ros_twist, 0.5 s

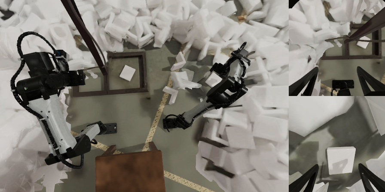R 312 -579 58, 1 -18 -98, -68 -72 12, 93. L 279 303 296, 46 0 -89, -2 -100 -2, 94. Camera 55 2 876, 17 -5 -98, -8 -100 4

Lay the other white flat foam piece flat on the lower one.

right_twist: {linear: {x: -0.013, y: -0.012, z: -0.020}, angular: {x: 0.01, y: -0.01, z: 0.00}}
right_gripper: {position: 0.094}
left_twist: {linear: {x: 0.000, y: 0.000, z: 0.000}, angular: {x: 0.00, y: 0.00, z: 0.00}}
left_gripper: {position: 0.094}
